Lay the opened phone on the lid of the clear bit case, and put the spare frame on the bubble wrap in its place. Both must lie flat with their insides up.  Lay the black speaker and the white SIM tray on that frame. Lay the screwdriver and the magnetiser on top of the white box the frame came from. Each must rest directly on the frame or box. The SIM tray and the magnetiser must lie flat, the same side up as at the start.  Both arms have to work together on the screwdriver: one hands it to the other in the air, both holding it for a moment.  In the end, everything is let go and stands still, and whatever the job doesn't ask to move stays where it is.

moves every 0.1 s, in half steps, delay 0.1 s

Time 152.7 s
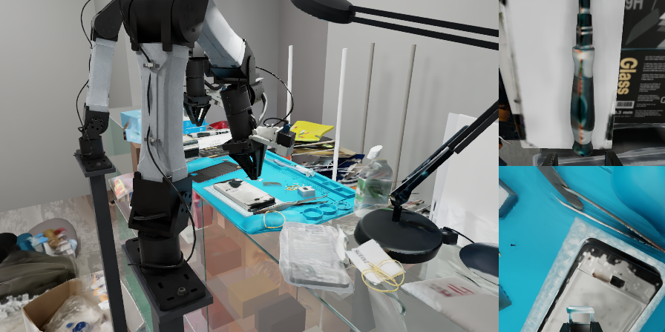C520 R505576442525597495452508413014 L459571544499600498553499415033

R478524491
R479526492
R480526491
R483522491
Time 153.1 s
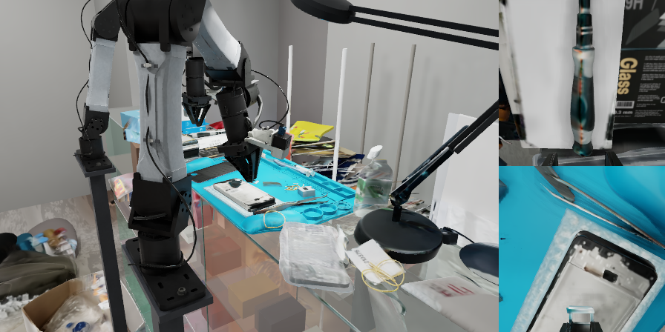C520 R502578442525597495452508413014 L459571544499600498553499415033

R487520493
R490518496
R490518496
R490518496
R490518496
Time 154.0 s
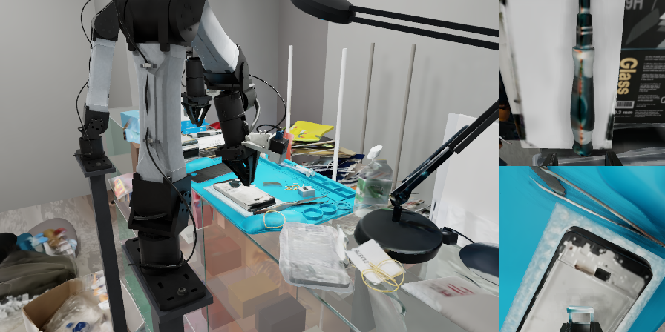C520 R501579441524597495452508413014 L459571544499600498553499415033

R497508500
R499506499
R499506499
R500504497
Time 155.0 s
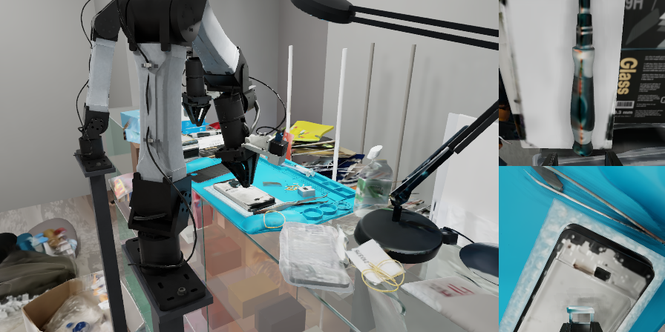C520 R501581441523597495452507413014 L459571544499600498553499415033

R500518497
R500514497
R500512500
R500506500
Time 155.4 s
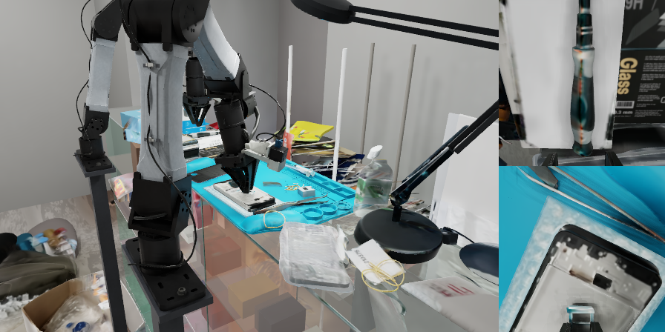C520 R501584441523597495452506413014 L459571544499600498553499415033

hold
R500500500500500500514
R500500500500500500514
R500500500500500500508
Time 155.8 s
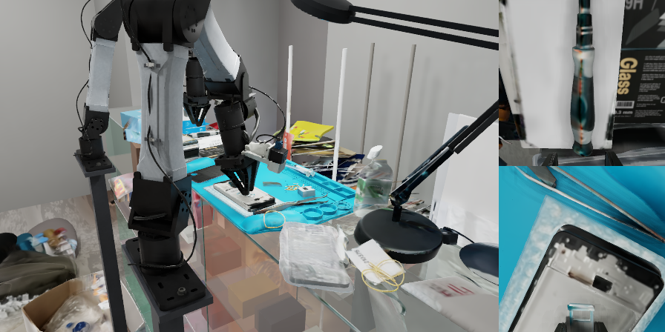C520 R501584441523597494452506413023 L459571544499600498553499415033

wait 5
R504484507 L509496486
R508466514 L519492471
R517440506 L535486450
R528418501506500497500 L551480438
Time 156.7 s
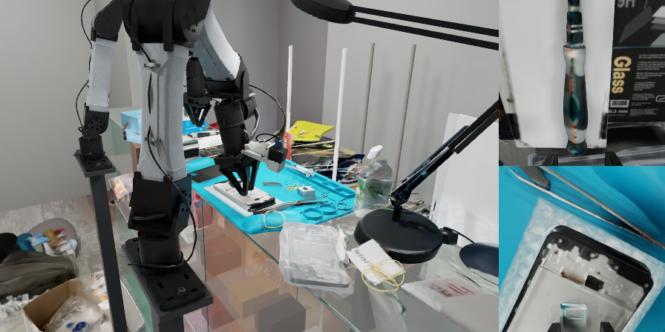C520 R500583439522597492452503413027 L460571542498600498552499415033

R527418496509498497500 L551482446502496496500
R533422477513498496500 L551490443504496493500
R532432458513496499500 L551494440504496490500
R531440437510496502500 L554492432507498487500
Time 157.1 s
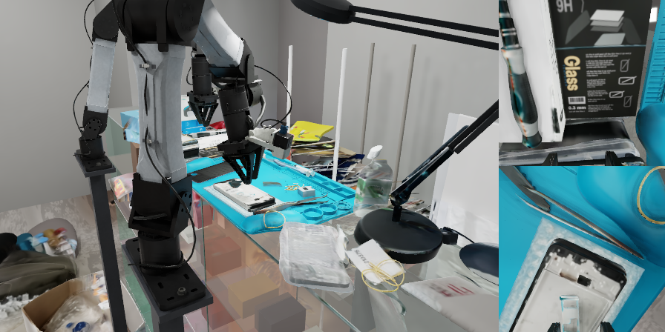C520 R503575436521597491451503413027 L467568531500600499550499413033

R518462447504494502500 L546494456506496489500
R515478444501494504500 L546496456510496488500
R516486435500492506500 L553498452512498483500
R522486418500494506500 L561500439515500481500
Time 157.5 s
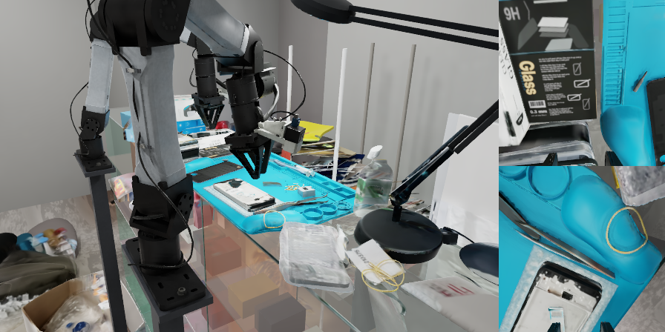C520 R507570425519598493449503414027 L475568520508600502548498412033

R515482444501492504500 L544500456510498488500
R515486449501492504500 L541502459512498489500
R517492448501492504500 L551502455513498485500
R519494435501494504500 L561500442513500479500
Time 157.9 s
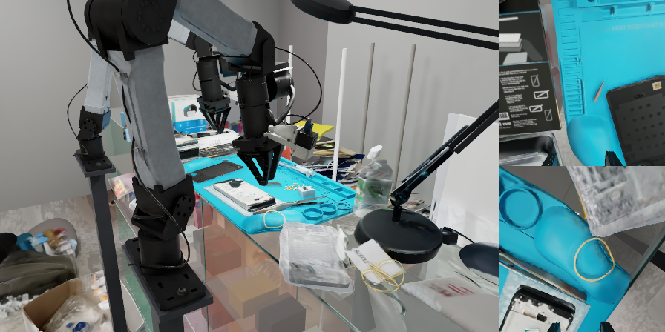C520 R511569415516598492449501414027 L482568511516599506545499411033

R514490454501492501500 L546498456512500483500
R511490459501490501500 L545498460512498483505
R512490458501490504500 L552496453513498482505
R515490449501494504500 L559498441513500479500
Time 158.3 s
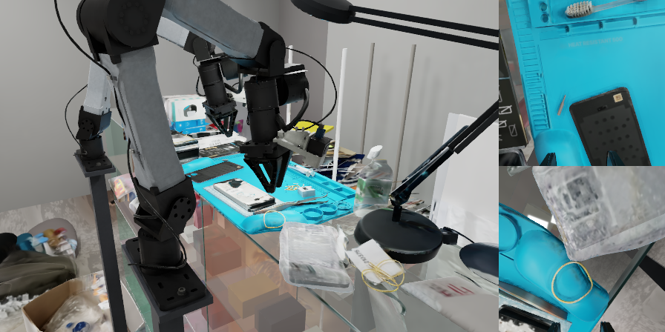C520 R513569409514599492449500414027 L487568502524597509542498409036

R514488454501492501500 L560498435513502479500
R511488456501492501500 L561498439515500478500
R508486462501492501500 L559496446513498479500
R506488469501492501500 L558496445513500479500
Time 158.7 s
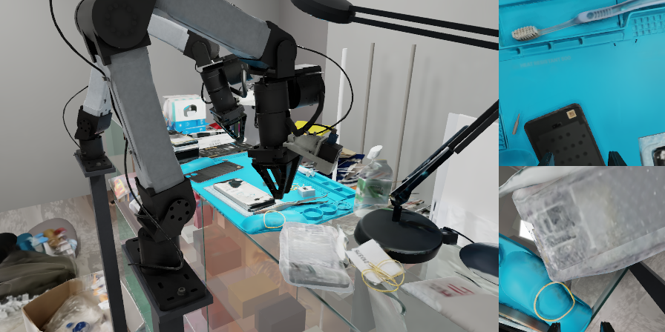C520 R516569401512599491449499414027 L497569489535593513538499407038

R506488475503492500500 L559496443512500478500
R503488480503494497500 L552496450510500479500
R500488486503494497500 L552498447512500478500
R497490491 L557496443512500478500
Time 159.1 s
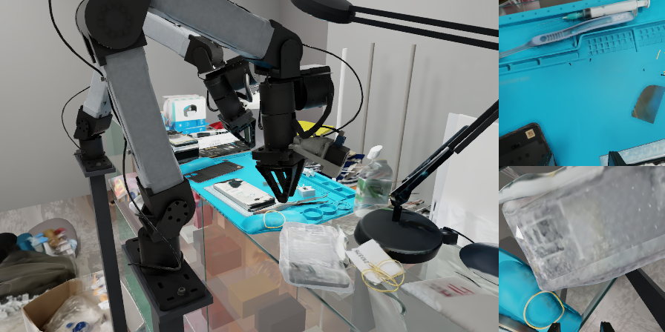C520 R517569398512599492451498413027 L504569479545588515535499406038

R497490494 L549496453512500480500
R497490494 L548498452512500480505
R497490494 L554498449510500479505
R497490494 L545496460508498482500
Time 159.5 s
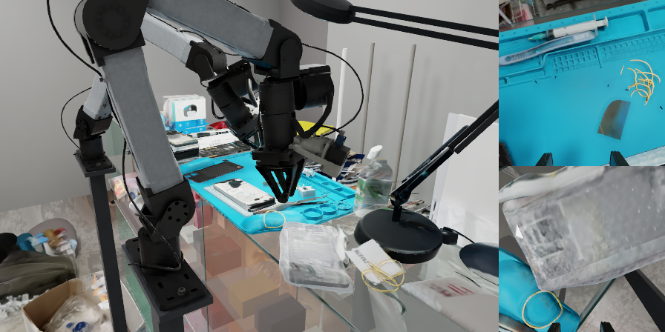C520 R517568398512599492452499412027 L512569470553583517532500405042

R499492496 L542502457509500483500
R499496499 L548502454509500480500
L555504448509500478500
L551510446510502482500
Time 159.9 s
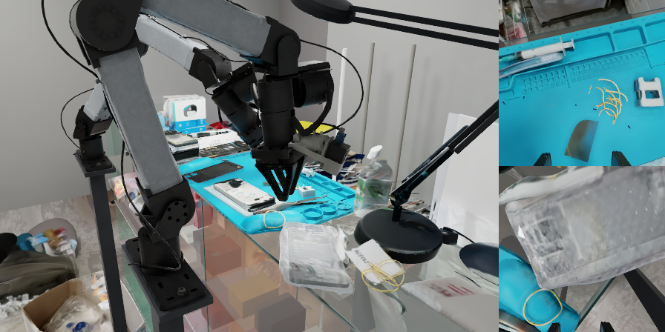C520 R517567397513599493453500412027 L517570463559578518530499405042

L548514452510500485500
L546514456509500486500
L542516463507500487500
L538516467507500490500
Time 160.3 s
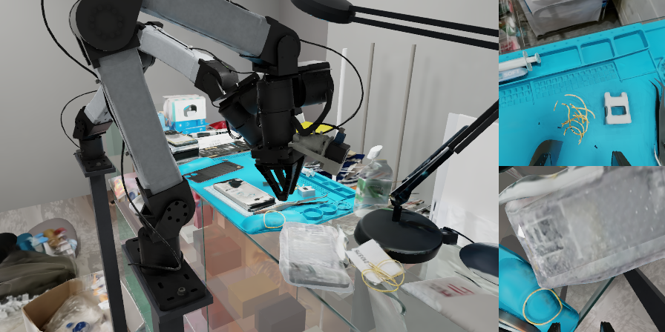C520 R517567397513599493453500412027 L524573455565574519528499404042

L529510478504498493500
L523512484506498494500
L519514485506498497500
L517518486506498497500
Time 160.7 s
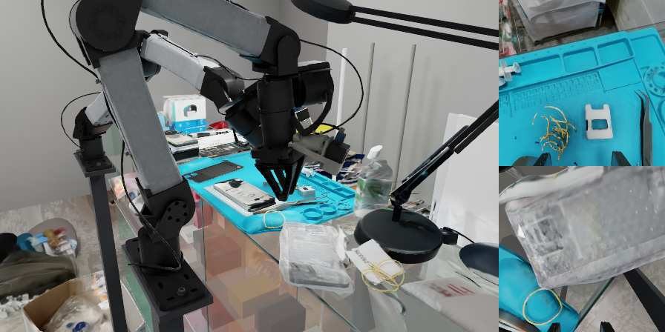C520 R517567397513599493453500412027 L529574451567572519528499404042

L513522488
L510522490
L512520492
L510514493
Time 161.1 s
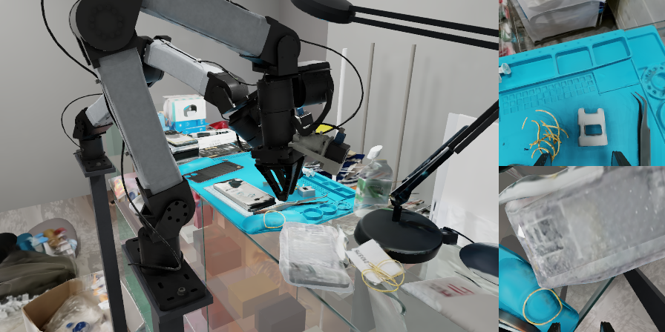C520 R517567397513599493453500412027 L530577450566572519528500404042

L507514493
L509514495
L509512495
L507510493
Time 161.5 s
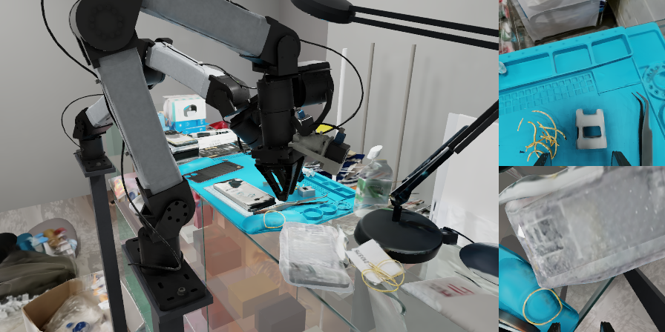C520 R517567397513599493453500412027 L531579450566572520528500404042

L507506493
L507504493
L506504494
L506504494
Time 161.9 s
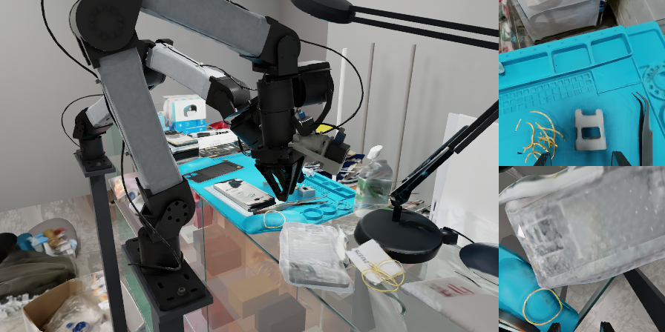C520 R517567397513599493453500412027 L531579449566572520528500404042

L504504496
L504502499
hold
hold
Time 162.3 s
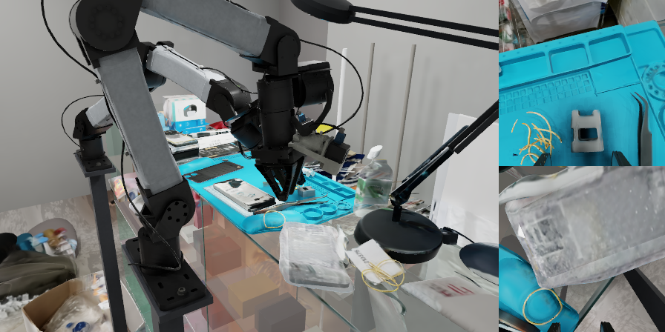C520 R517567397513599493453500412027 L531580449567571521529501404042

hold
hold
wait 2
L507510499
L514520498
